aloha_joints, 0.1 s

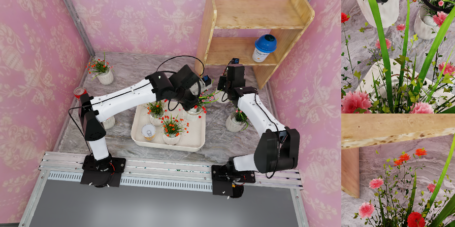R joints 13 77 58 -18 13 11, 403 -256 208, 80 -7 -60, -8 -100 0, 18. L joints -59 102 102 -51 -1 0, 242 -98 250, 32 -54 -78, -86 -51 0, 18. Camera -193 -15 902, 49 2 -87, 7 -100 1
[-1.037, 1.773, 1.777, -0.891, -0.014, 0.007, 0.20, 0.218, 1.347, 1.013, -0.314, 0.230, 0.188, 0.20]

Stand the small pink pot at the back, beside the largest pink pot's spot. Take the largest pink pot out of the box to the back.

[-0.952, 1.727, 1.855, -1.025, -0.012, 0.002, 0.00, 0.317, 1.316, 1.080, -0.387, 0.257, 0.201, 0.00]
